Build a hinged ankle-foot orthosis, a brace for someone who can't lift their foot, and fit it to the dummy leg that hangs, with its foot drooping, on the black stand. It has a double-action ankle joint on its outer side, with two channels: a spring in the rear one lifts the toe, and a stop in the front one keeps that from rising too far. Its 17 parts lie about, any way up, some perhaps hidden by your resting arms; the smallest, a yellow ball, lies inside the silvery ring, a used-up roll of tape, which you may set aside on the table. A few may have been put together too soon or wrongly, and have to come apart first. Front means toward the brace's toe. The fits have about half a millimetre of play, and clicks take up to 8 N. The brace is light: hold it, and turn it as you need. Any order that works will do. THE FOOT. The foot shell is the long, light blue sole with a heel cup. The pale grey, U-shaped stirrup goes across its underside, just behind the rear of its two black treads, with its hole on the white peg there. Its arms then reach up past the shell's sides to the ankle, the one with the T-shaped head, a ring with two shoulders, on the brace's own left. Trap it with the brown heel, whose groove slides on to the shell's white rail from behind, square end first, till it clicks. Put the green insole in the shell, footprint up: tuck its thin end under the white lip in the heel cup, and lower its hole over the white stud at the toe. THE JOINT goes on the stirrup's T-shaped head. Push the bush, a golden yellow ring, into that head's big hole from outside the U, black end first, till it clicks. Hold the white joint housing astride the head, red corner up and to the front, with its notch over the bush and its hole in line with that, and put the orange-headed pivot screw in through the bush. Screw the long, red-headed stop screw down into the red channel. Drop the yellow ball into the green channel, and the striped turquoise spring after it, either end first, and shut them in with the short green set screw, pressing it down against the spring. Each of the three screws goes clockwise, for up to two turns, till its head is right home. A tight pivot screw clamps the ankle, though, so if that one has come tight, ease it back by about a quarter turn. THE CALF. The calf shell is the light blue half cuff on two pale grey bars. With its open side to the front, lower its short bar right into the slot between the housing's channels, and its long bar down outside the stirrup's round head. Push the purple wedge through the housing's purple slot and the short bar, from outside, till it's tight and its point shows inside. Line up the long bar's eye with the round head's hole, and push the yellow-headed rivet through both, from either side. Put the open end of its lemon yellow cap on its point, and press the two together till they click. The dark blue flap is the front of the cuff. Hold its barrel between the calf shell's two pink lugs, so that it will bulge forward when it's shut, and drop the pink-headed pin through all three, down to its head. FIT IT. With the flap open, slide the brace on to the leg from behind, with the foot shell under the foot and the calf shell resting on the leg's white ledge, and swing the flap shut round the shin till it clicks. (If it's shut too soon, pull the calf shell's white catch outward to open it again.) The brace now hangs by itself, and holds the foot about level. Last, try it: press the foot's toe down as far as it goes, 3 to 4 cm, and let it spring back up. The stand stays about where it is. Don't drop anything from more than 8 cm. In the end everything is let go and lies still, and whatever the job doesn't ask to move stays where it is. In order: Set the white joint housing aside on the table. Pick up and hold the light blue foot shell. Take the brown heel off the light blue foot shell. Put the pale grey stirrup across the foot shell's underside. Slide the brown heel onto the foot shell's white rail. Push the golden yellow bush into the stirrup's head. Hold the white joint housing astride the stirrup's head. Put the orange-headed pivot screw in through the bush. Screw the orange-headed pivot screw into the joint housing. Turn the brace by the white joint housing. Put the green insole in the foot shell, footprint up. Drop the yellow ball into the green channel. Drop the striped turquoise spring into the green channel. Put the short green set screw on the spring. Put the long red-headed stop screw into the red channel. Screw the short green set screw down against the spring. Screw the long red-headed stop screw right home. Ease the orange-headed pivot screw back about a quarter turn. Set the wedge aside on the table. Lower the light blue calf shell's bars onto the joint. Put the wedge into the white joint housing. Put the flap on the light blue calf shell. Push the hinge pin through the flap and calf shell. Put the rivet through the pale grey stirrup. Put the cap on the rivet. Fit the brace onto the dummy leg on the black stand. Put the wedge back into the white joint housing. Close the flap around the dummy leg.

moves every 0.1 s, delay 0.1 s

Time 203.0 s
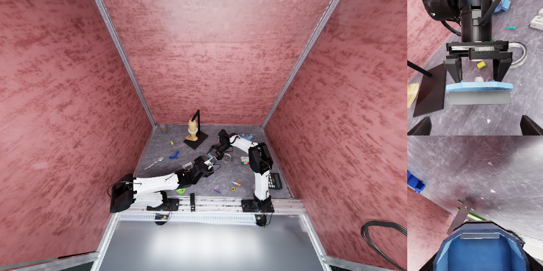C549 R512697360428565476563546438068 L510674342545544577562546437087

R498498501 L501500502
hold
hold
hold
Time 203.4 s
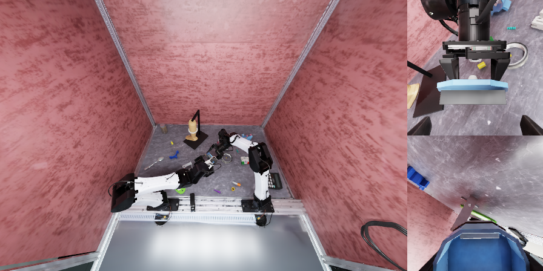C549 R511696360427564475562547437068 L510674343545544578563546437087

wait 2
L502500502500499501505
L504500505499499502505
L505500507
L503500507499499503500
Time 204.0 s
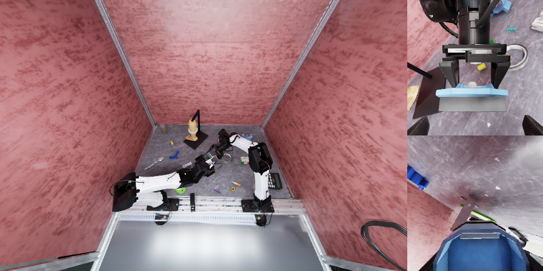C549 R512696360427564475562546437068 L512673344545544578563546438092

L502503505498500503500
L501504502498501503500
L499505499498501503500
L498506497498501503500
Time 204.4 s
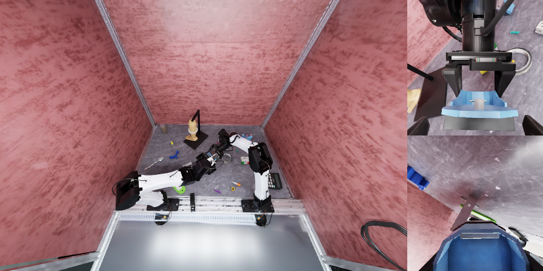C549 R512696360427564475562546437068 L513672346544544578563546438092

L498506497498501503500
L498506497498501503500
L498505498498500503500
L498504498
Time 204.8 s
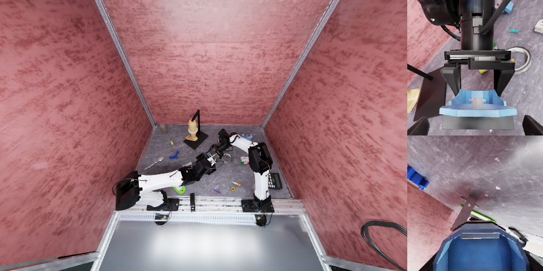C549 R512696360427564475562546437068 L513673346544545578562547437092

L499503499
L499503499
L500502499
hold
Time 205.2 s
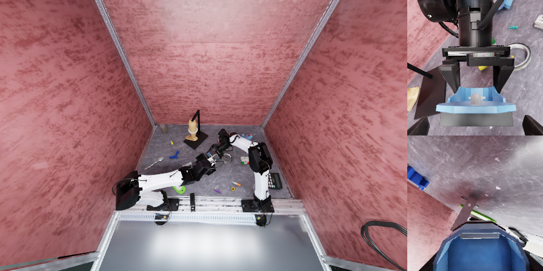C549 R512696360427564475562546437068 L513674346543547577562547437092

hold
hold
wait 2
L503503506501501499500
L505507510500501498500
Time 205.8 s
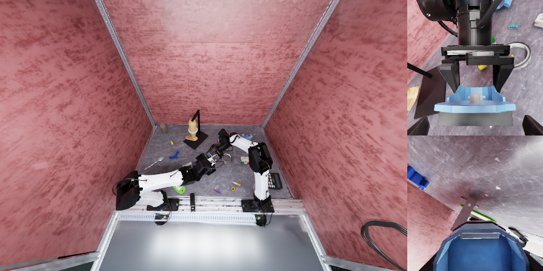C549 R512696360427564475562546437068 L513674346543547577561547437092

L507508512501502497500
L507507512501503497500
L506503507501503497500
L505503505501503498500
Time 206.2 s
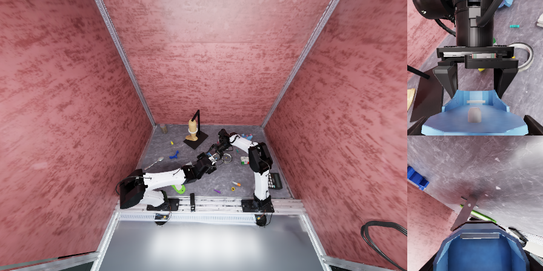C549 R512696360427564475562546437068 L514677349544547577562546436092

L505504505501502498500
L505505507
L505506508
L504504508
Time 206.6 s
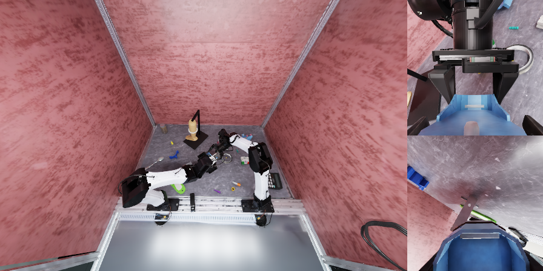C549 R512696360427564475562546437068 L516679351544547576562545436092

L504501506
L503498504502502498500
L502497502502502498500
L502497502
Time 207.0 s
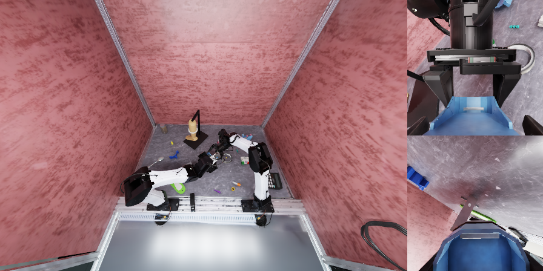C549 R512696360427564475562546437068 L516679352545547576562545436092

L501498502
L501498502
hold
hold
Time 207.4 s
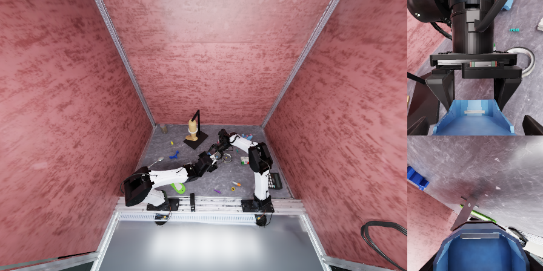C549 R512696360427564475562546437068 L517678352546545576562545436092

L499502499
L498503499
L498504499
L498503499
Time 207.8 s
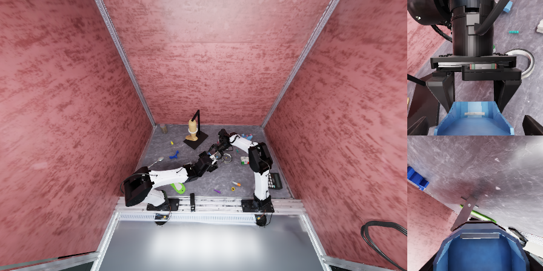C549 R512696360427564475562546437068 L517679352546545576561545435092

hold
hold
hold
L500499500500500500460
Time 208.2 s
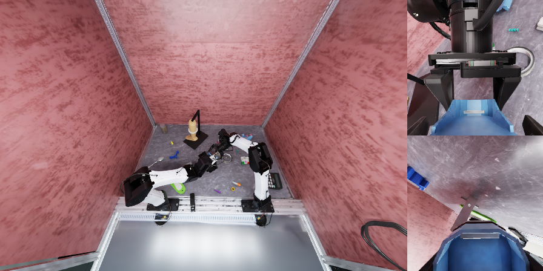C549 R512696360427564475562546437068 L517679352546546576561546435092

L500499500500500500460
L500499500500500500460
L501499499500500500460
L501499499500500500460
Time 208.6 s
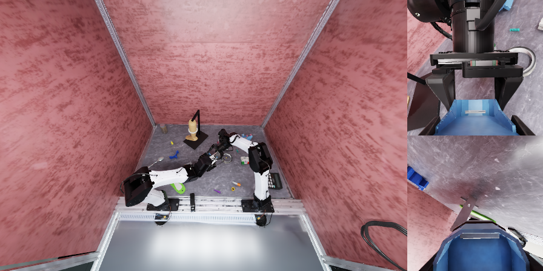C549 R512696360427564475563546437068 L516679352546545576562546436068

L501499499500500500460
hold
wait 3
R500500500500500500514
R500500500500500500514
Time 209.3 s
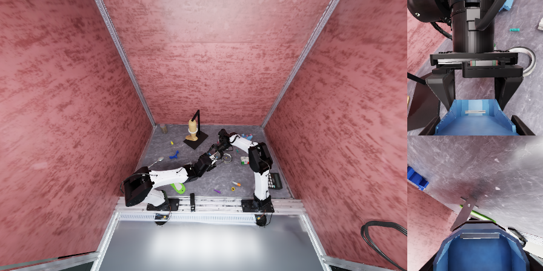C549 R512696360427564475563546437068 L516679352546545576562546436068

R500500500501500500512
L500498501
L501497501
L501497501
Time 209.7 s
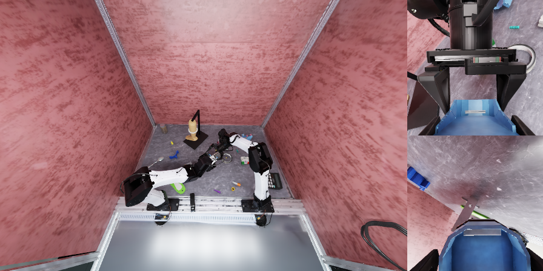C549 R511696361427564475562547437080 L516680352545547576561546436068

R501500498 L501497501
R501500498 L501497501
R509494501 L501497501
R516488503 L501497501
R522482506 L501497501
R525476508 L501497501
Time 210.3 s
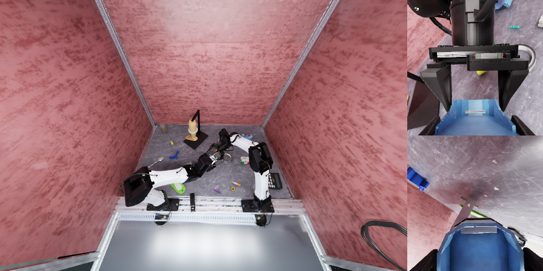C549 R515695362427564475562546437080 L516680352545547576561546436068

R518481504 L501497501
R510488498 L501497501
R504493495 L501497501
R502494496 L500498501
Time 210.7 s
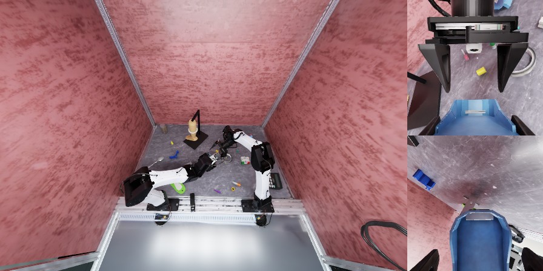C549 R519692364427564476562546436080 L516679352546546576561546436068

R501494497
R500494498
R500494499
R500494500
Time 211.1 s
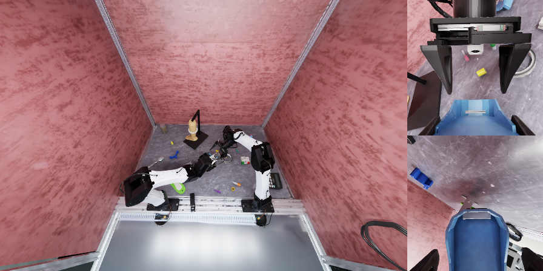C549 R519691363427564475562546437080 L516679352546546576561546436068

R500495500
R500497499
R500497499
R500498500
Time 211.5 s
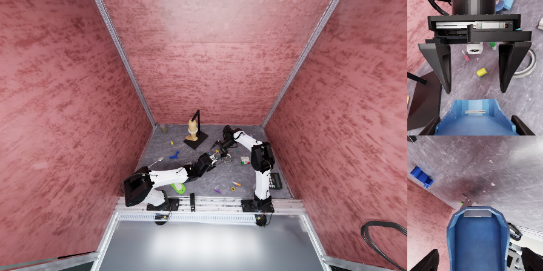C549 R519691363427564475563547438080 L516679352546546576561546436068

R500498500
hold
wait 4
L499502500493496498490
L497503500487491496490
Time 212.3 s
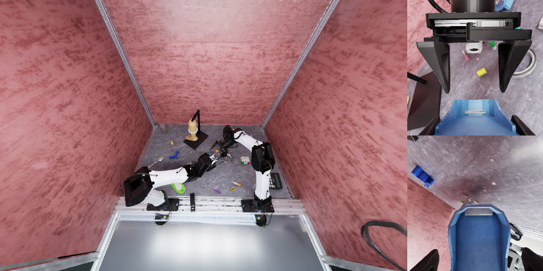C549 R519690363427564476563547438080 L516679352545546576562545436068

L495505500482487495490
L493512499478485495490
L489521498475484497490
L486528497474484499490
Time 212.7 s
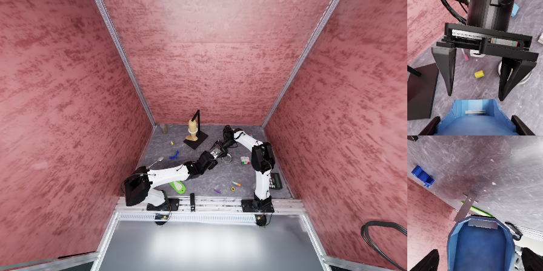C549 R519690363427564476563547438080 L517675354541552575574528439068

L485528496473484499490
L486527494472484498490
L487525493472484498490
L486525492472484498490
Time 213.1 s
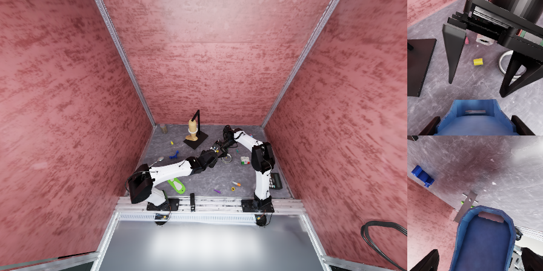C549 R519690363427564476563547438080 L515678355533565569585511448068

L485526491471485498490
L485526490471485498490
L485526489470485498490
L486525487470485497490
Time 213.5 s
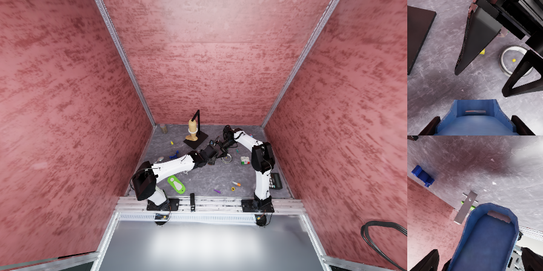C549 R519690363427564476562547438080 L514680356528576558592494462068

L486525486470485497490
L486524485470485497490
L486523484470486497490
L487523484469486497490
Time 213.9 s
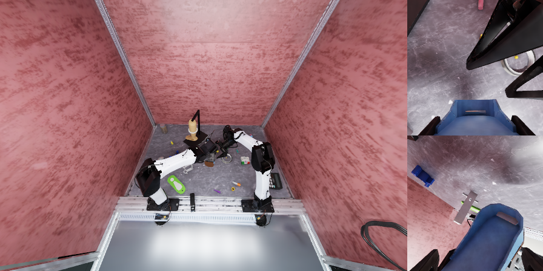C549 R519690363427564476562547438080 L512682357527585545596480480068

L487522483469486497490
L487522482468486497490
L487521480468486497490
L487520480468486497490
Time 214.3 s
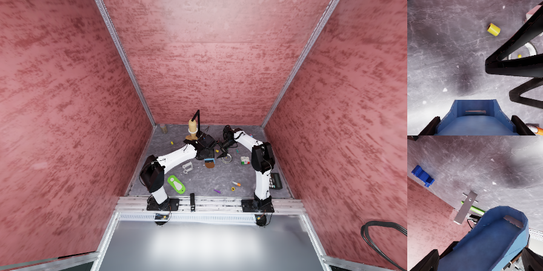C549 R519690363427564476562547438080 L510684358528591531596471501068

L487519479468486496490
L488519478467486496490
L488518477467486496490
L490517477466486495490
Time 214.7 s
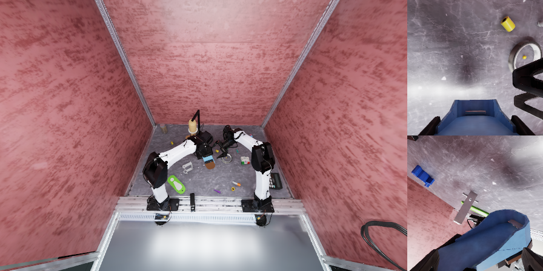C549 R519690363427564476562547438080 L508687359530594516592467522068

L490516476466486495490
L490515475466485495490
L490514474465485494490
L491513474465485494490
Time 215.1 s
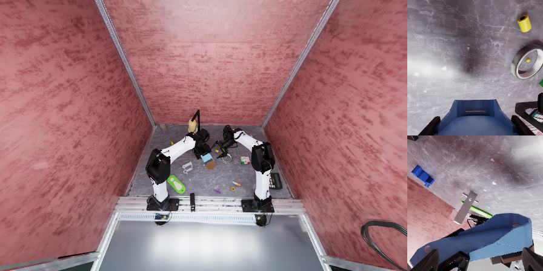C549 R519690363427564476562547438080 L506689359536593502584467543068

L492511474465485493490
L493510474464486493490
L494509473464486492490
L494508473463485492490
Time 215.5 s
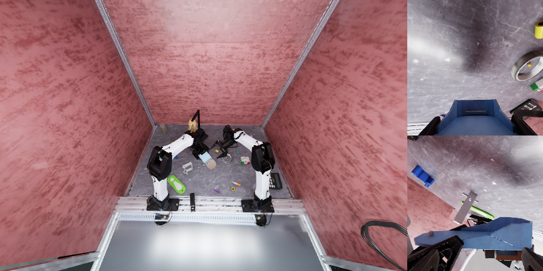C549 R519690363427564476562547438080 L504692360543590490574471561068

R499500495505494499508 L494507472463485491490
R498499491512489498508 L495506471462484491490
R499497489518484497505 L495505471462484491490
R500497488522482495500 L495506470461484491490
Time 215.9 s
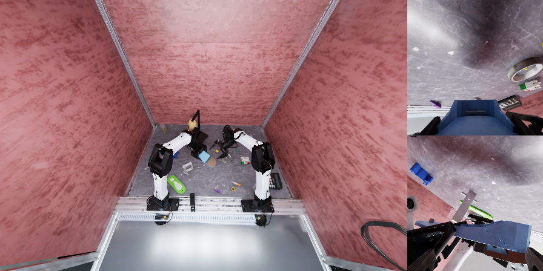C549 R519689362428565475566551445088 L502693360553583481561479576068

R502499488524481494500 L496506469466489493490
R504502490525481494500 L497505468471493495490
R505504491525481493500 L499504468475496497490
R504504493525481493500 L499503468478498497490
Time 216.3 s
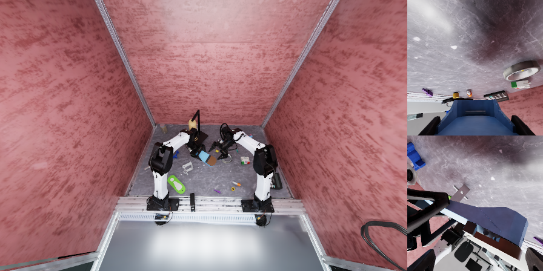C549 R518687357435572477575558468088 L502694360558578477553485583068

R503504494526480493500 L498504469479499498490
R503503496527480494500 L497504469479499498490
R503503497527480494500 L497503472481499499490
R503503498527481494500 L497500477485499499490
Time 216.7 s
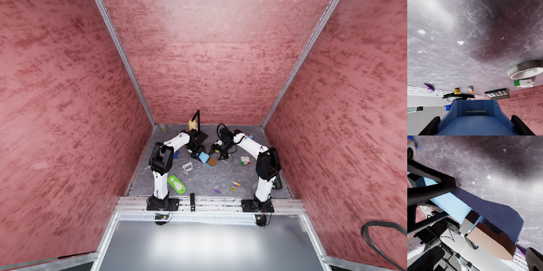C549 R519686353442579481581558495088 L502695356559575470553492585068

R503502499528481494500 L498497483489499499490
R502502499528481494500 L498496489492499500490
R502501501528481494500 L498497493495500500490
R501500502528481495500 L498499496
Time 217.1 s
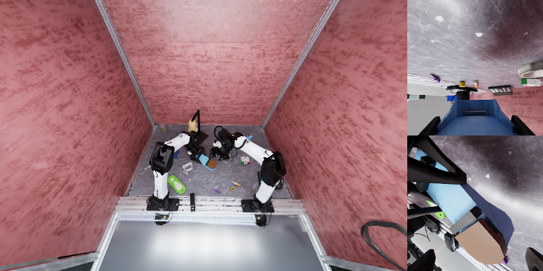C549 R519685349448585489582553522088 L502695353560571464552499586068

R501501503528481495500
R501500503528482495500
R500499503529482495500
R499498504529482495500
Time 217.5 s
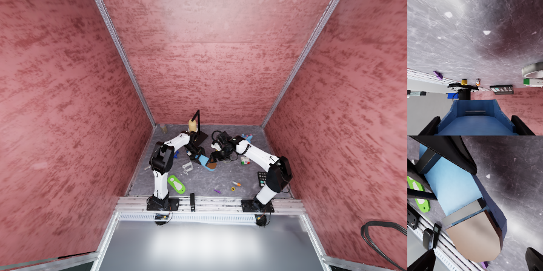C549 R520685345452588498577543547088 L501695352560571463552501586068

R498497505529482495500
R498497506529482495500 L501499502
R498497507528483495500 L501499502
R498497508526485496500 L501499502
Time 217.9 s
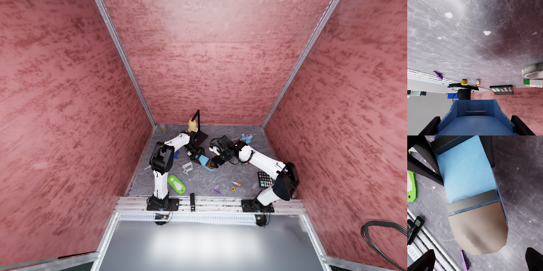C549 R520684341455589508567527569088 L501695352560571463552501586068

R497496510523488497500 L501499502
R497496510523488497500 L501499502
R496496509523488497500
R496495509521489497500
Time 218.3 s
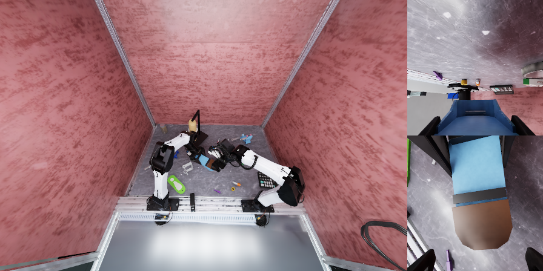C549 R520684340456588517557513581088 L501694352560571463552500586068

R495495511517493498500
R495495514513497499500
R495497514510499500500
R496498513508500500500
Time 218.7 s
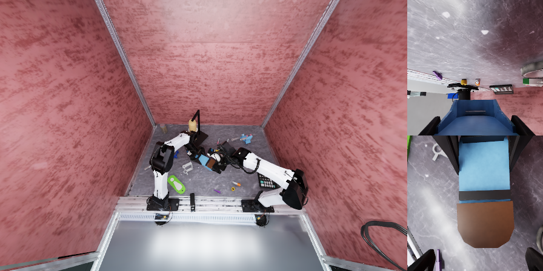C549 R520683340456587521552506585088 L501694352560571463552500586068

R496498512507500500500
R495497512507500500500
R496498510506500500500
R497499507504500500500
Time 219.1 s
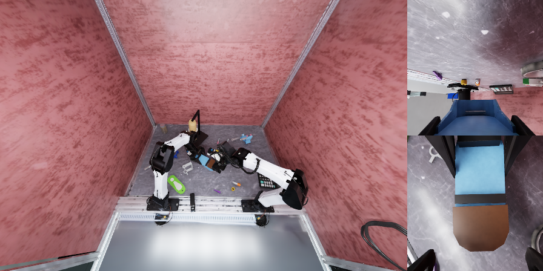C549 R520682342456586525551502586088 L501694352560571463552500586068

R498500504
R499501502
R499502500
R499502499
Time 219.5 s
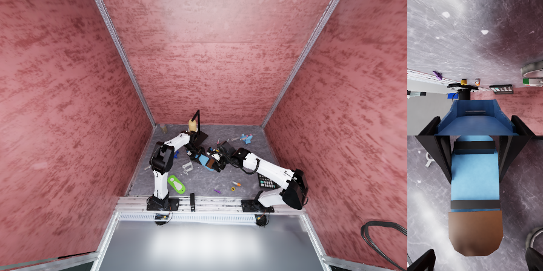C549 R519682343456585527552499586088 L501694352560571463552500586068

R499502499
hold
hold
hold
hold
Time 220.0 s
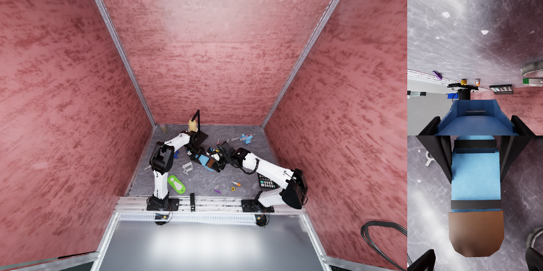C549 R519683343456586527551499586088 L501694352560571463552500586068

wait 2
R496505502
R492510503
R489513504
R490512504500501500500
R493508504
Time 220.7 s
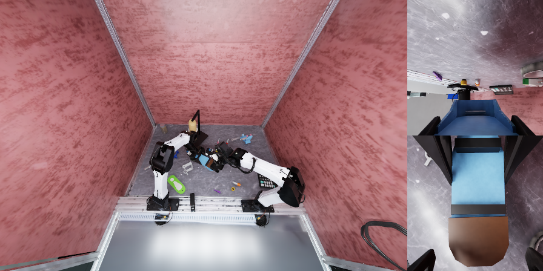C549 R517686343456586526550500586088 L501695352560571463552500585068

R496508504
R497508504
R497509503
R497511503
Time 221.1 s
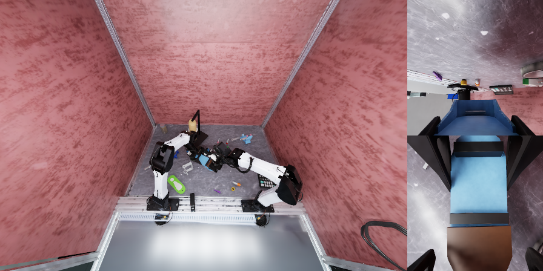C549 R515687345456586526551500586088 L501695352560571463552500585068

R497512502
R498509502
R499506501
R500503501
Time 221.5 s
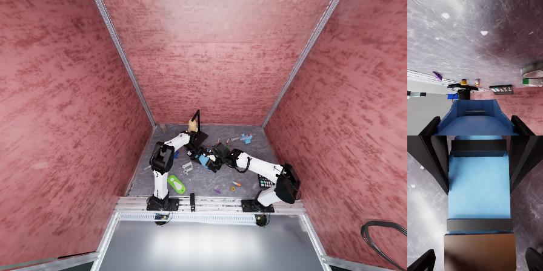C549 R514689345456586526551500586088 L501695352560571463552500585068

R501503500
R501503500
R501504500
R501503500
R501503500
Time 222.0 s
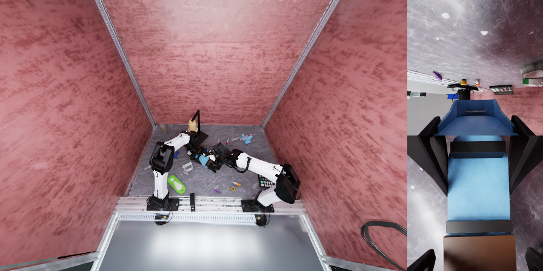C549 R514690345456586527552500586088 L501695352560571463552500585068

hold
R501501500500500500460
R501501499499500500460
R500500500500500500460
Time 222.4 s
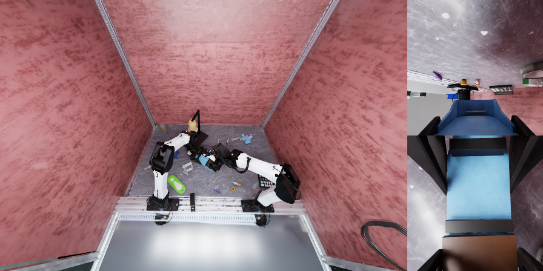C549 R514690345456586527552500586067 L501695352560571464552500586068

R501500500500500499460
R501500500500500499460
R501500500499500499460
hold
